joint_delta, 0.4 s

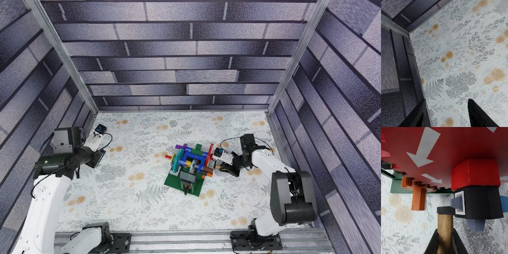R joints 3 89 52 -40 -36 -64, 289 -196 90, 15 59 -79, 95 -32 -6, 17. L joints 6 60 68 -55 0 35, 285 335 272, 67 7 -74, -35 -85 -40, 56. Camera -115 -36 903, 63 -1 -78, -2 -100 0

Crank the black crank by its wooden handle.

R482570555501503453483 L500500500500500500499
